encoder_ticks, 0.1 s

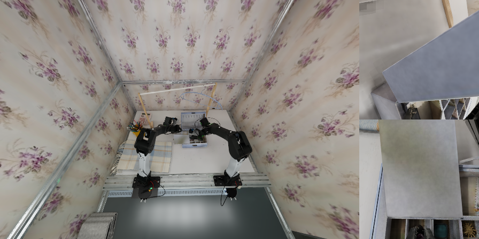R joints 21 107 70 -35 -41 -65, 325 -60 81, -1 70 -72, 100 4 3, 9. L joints -20 118 73 -6 42 -27, 420 32 66, 22 -78 -58, -25 -62 74, 0. Camera -124 59 886, 64 -1 -77, -2 -100 0
2285,3260,2843,1650,1577,1311,9,1819,3386,2882,1981,2524,1737,0

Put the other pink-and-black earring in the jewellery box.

2284,3270,2827,1655,1575,1310,4,1817,3394,2881,1967,2511,1739,0
